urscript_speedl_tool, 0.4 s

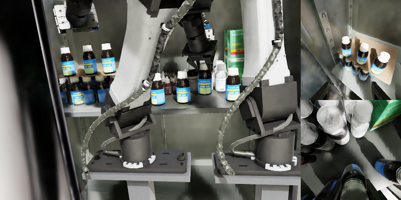R 167 141 775, 27 86 43, 85 0 -53, 38. L -218 -21 713, -39 36 85, 91 -1 42, 64. Camera 248, -3 29 96, 100 10 0

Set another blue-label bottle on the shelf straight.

speedl(in_tool([-0.001, 0.001, 0.001, 0.00, -0.01, -0.02]), a=5) # right
rq_move(210) # right
speedl(in_tool([0.000, 0.000, 0.000, 0.00, 0.00, 0.00]), a=5) # left
rq_move(77) # left
